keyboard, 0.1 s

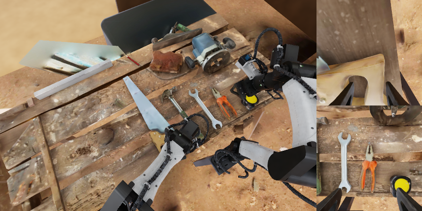R 345 594 334, -21 91 36, 87 1 49, 82. L 70 759 94, 1 100 2, 25 2 -97, 48. Camera 784, 0 92 38, 100 0 0

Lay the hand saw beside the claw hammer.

L> a8 r8 s3 i1 q4
